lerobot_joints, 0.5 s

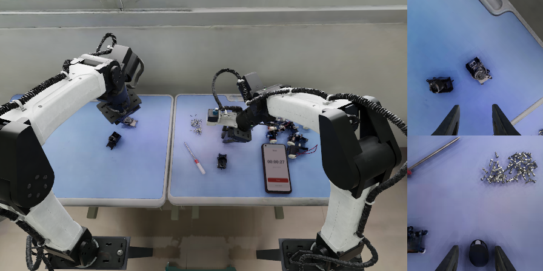R joints 24 119 78 -36 -28 -61, 351 -68 9, -2 50 -86, 100 -2 -4, 41. L joints -15 108 85 -60 -13 -59, 376 247 91, 18 18 -97, 70 -71 0, 37. Camera 2 -1 703, 45 1 -89, 1 -100 0
{"right_j1.pos": 24.0, "right_j2.pos": 119.4, "right_j3.pos": 78.0, "right_j4.pos": -36.5, "right_j5.pos": -27.8, "right_j6.pos": -61.4, "right_grip.pos": 43, "left_j1.pos": -15.0, "left_j2.pos": 108.0, "left_j3.pos": 85.0, "left_j4.pos": -59.9, "left_j5.pos": -12.6, "left_j6.pos": -58.8, "left_grip.pos": 39}

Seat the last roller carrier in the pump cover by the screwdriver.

{"right_j1.pos": 23.2, "right_j2.pos": 118.1, "right_j3.pos": 75.9, "right_j4.pos": -33.8, "right_j5.pos": -30.6, "right_j6.pos": -62.8, "right_grip.pos": 44, "left_j1.pos": -15.0, "left_j2.pos": 108.0, "left_j3.pos": 85.0, "left_j4.pos": -59.9, "left_j5.pos": -12.6, "left_j6.pos": -58.8, "left_grip.pos": 39}
